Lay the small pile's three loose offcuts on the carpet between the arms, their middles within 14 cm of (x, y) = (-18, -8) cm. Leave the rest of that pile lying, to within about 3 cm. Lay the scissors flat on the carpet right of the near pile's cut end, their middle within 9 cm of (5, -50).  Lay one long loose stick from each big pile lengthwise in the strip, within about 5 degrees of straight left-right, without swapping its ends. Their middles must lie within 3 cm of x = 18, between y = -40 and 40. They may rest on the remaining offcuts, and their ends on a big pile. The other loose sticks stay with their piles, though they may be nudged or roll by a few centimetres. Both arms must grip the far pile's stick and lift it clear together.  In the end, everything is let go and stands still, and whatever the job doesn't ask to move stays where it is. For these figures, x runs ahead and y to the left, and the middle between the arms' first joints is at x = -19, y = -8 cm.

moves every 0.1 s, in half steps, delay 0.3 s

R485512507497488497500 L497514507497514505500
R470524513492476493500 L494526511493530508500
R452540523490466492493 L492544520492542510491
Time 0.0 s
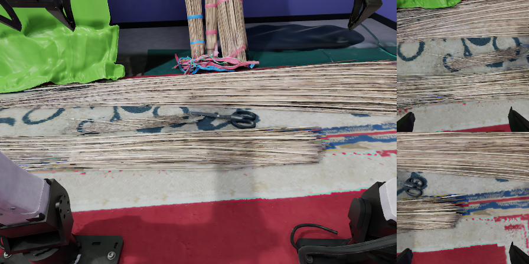C542 R578536357500590543600501498092 L434535361502588547600501493092

R443550531490464490493 L490552529492548510491
R461538525494474491500 L497536521495538507495
R462538525494474491500 L497536521497540507493
R457540528495472489500 L495542524497544507493
R462534525496476491500 L496536519497536505500
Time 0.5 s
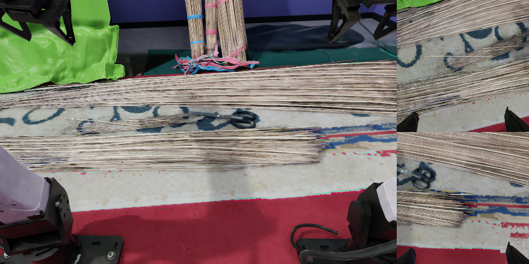C542 R570542360495593537599499515086 L432542363505591541597505476084

R459540526494474491492 L497542521495538505493
R453542529496472491492 L494544526497542507493
R460536523496476491500 L495538522499534504500
R458542524494474491495 L495544522495536505493
R453542529494470491495 L493546524495540505493
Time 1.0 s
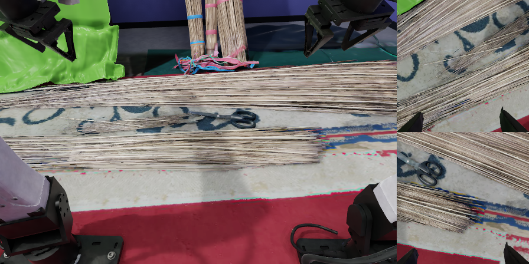C542 R561550365493594532595496531080 L430550367509593535588509454073

R459536526494474491500 L495538522497534505500
R457542526494474491500 L495544522497536505493
R452542531496470491500 L493544524497540505493
R459534526496474493500 L494538520497534503500
R457538526496472491492 L492546520495536505493
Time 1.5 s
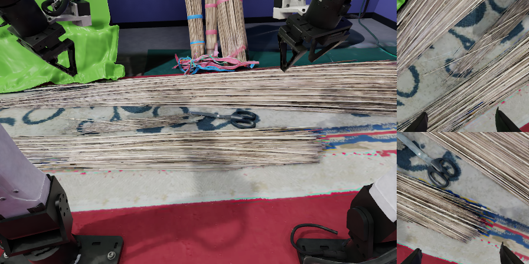C542 R552558369492596525588495547073 L428560372511595528576511436064

R450536532498470492492 L489548525497540507493
R456528530499474494500 L492540520497534505500
R453530535499472494495 L490546519493536506493
R446524543503470493495 L486550521493538508493
R451516538503472495500 L486540521497532507500
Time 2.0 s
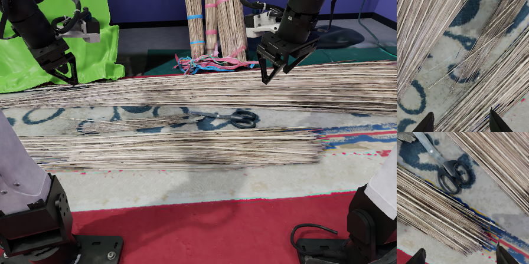C542 R543568372493598517579495562066 L426569376512597522559511420053

R451526536501472496500 L486542521496534509493
R446530541501468496500 L485544524498538511493
R453522537503472495500 L486538521498532509500
R449530536501470496492 L488542521496536509494
R446532541501468496492 L489544523496540509494
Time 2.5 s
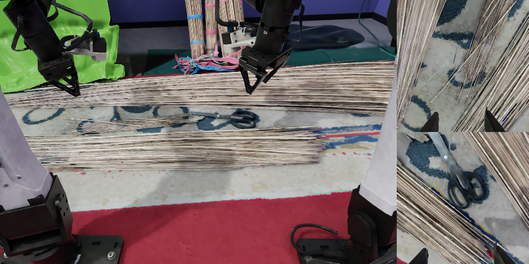C542 R534576376495599511567496574061 L425578380512598515540509409042

R453526535501472496500 L491534523497534507500
R457532530499472496500 L490530521498534509495
R461528529501472496500 L491520525500536510495
R463526529501472496500 L492518526502534510500
R468528521499470494494 L495518524500534508500
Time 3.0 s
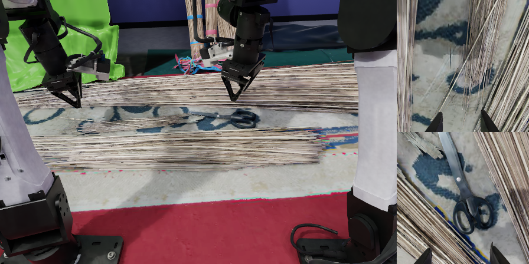C542 R525585381497600505554497584054 L422589382510599506520504402034

R475524518499472496494 L498514521500534508500
R479520517499474496500 L500512520500532508500
R483516514499478496500 L502510520502528508500
R484508512500482498500 L502502520503520505500
R488508509500482498500 L502502518503520503493
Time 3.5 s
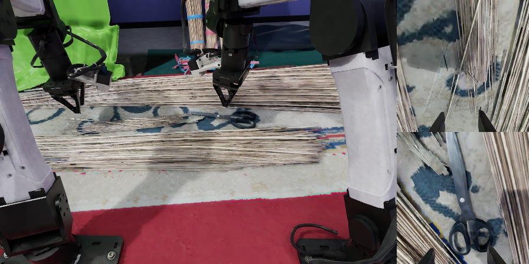C542 R520591384499600502540499592048 L421594383507600501501501400031

R490510508500480498500 L502506516501522504493
R490514508499478496500 L503508516499526506500
R492516508497476497500 L504508518499526506500
R492512508499480496500 L504504518501522506500
R492506508500486498500 L502500518503514503500
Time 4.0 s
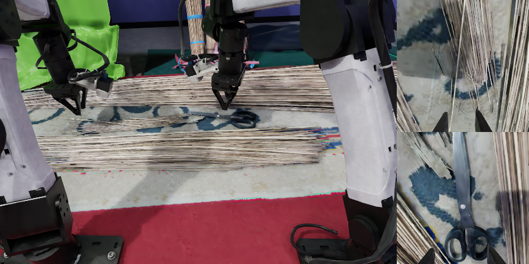C542 R519594385501600500531500595048 L420597383504600498488499401025

R492500508502490500500 L502496518505510503500
R490498508502494500500 L502496518504506501500
R490498508502494500500 L504496518504504501500
R490498508 L504496518
R490500508 L504496518
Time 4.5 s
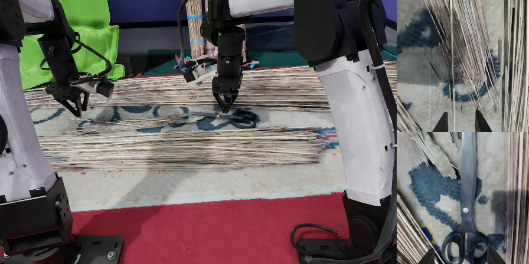C542 R519596385502600498524502597048 L420598383501600497479497402025

R492500508 L504496518
R492500508 L504496518
R491500506 L504496518
R491500506 L505496513
R491500506 L504498507
R491500506 L501498504
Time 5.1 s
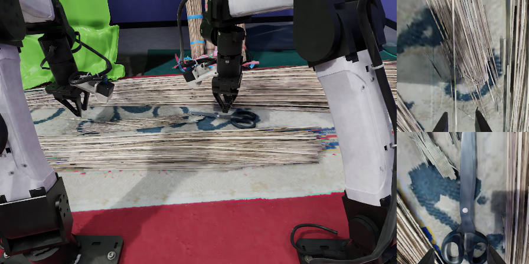C542 R519596385503600498524502597048 L420598384501600497479497402025

R491500506
R493500506
R495500505
hold
hold
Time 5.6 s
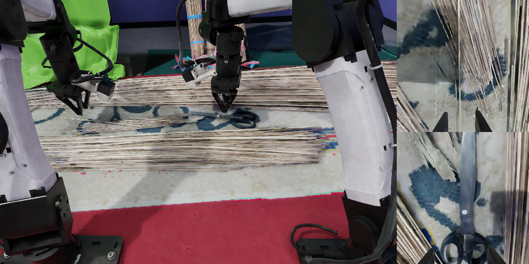C542 R518596386503600498523501597048 L421598385501600498478498402025

hold
hold
hold
R496518501 L500516500
R492532502 L498530500
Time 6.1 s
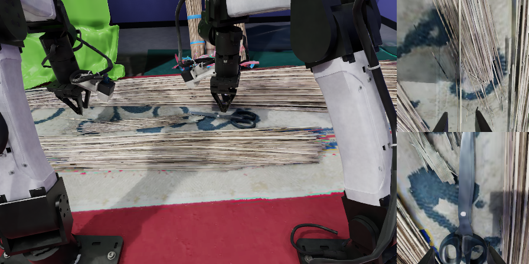C542 R518596386503600499522501598048 L421597385501600498478498403025

R492540500 L498538492
R495544495498502498500 L500542480493500497500
R500536492 L501534477491500498500
R502532491 L501530477493500497500
R502530491 L500528480493500497500
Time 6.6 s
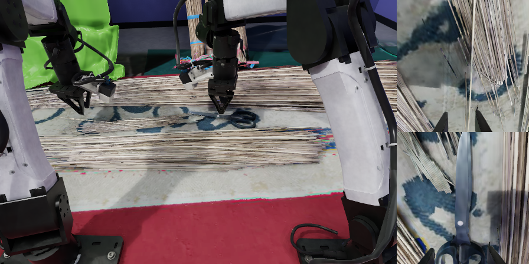C542 R516599387502600500521500598048 L420600388500600502477502403025

R504532491 L499530478493500497500
R504534491 L500532480493498497500
R504534491 L499532478491498498500
R504532491 L499532478491498498500
R504526491 L499526478493498497500
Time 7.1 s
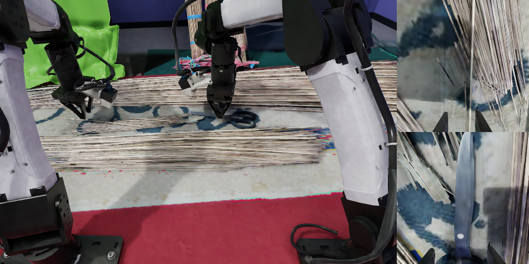C542 R515603387502600500521500598048 L420603388500600502476502403025

R504520491 L499520478493498497500
R504516491 L499514478493498497500
R504516491 L500514480493498497500
R504516491 L500514480493498497500
R503510493 L500514480493498497500
